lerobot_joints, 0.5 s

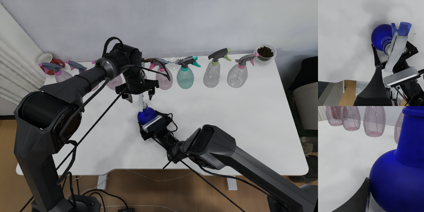R joints 55 167 -88 24 -60 -7, 374 125 32, 78 56 -29, 58 -81 0, 85. L joints -24 120 -91 2 64 -34, 376 127 217, 0 0 -100, 12 -99 0, 61. Camera 2 -1 850, 47 9 -88, 0 -100 -10
{"right_j1.pos": 55.1, "right_j2.pos": 166.8, "right_j3.pos": -87.6, "right_j4.pos": 23.8, "right_j5.pos": -60.1, "right_j6.pos": -6.5, "right_grip.pos": 85, "left_j1.pos": -24.3, "left_j2.pos": 120.2, "left_j3.pos": -90.8, "left_j4.pos": 1.6, "left_j5.pos": 64.3, "left_j6.pos": -34.2, "left_grip.pos": 61}

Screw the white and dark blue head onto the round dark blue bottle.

{"right_j1.pos": 55.1, "right_j2.pos": 166.5, "right_j3.pos": -87.4, "right_j4.pos": 24.3, "right_j5.pos": -60.2, "right_j6.pos": -6.3, "right_grip.pos": 76, "left_j1.pos": -24.1, "left_j2.pos": 120.1, "left_j3.pos": -90.7, "left_j4.pos": 1.5, "left_j5.pos": 64.3, "left_j6.pos": -35.8, "left_grip.pos": 62}
